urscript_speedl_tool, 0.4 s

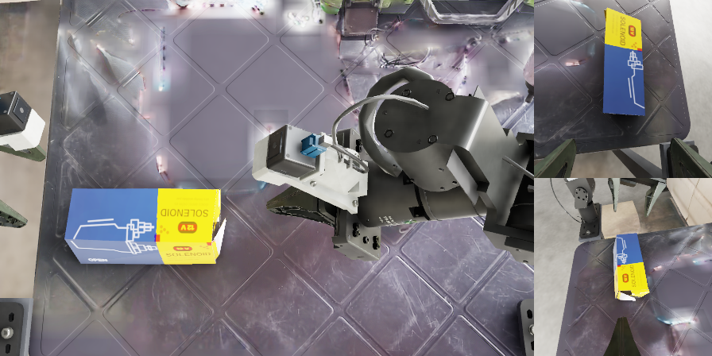R 8 532 112, -83 56 0, 9 13 99, 0. L -266 602 150, 65 71 -28, -2 -35 -94, 84. Camera 710, -1 97 25, 100 1 0

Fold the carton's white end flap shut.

speedl(in_tool([0.000, 0.000, 0.000, 0.00, 0.00, 0.00]), a=5) # right
rq_move(255) # right
speedl(in_tool([0.001, 0.001, 0.000, 0.00, 0.00, 0.00]), a=5) # left
rq_move(23) # left
